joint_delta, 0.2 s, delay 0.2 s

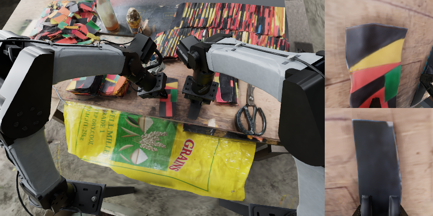R joints 37 131 100 -60 0 49, 343 -54 13, -2 -1 -100, -22 -98 1, 37. L joints -25 120 75 -30 29 -29, 352 60 15, 0 -53 -85, 1 -85 53, 0. Camera 60 0 576, 40 11 -91, 12 -99 -7

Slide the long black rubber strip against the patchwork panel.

R523528558479502429494 L498502495494494499500
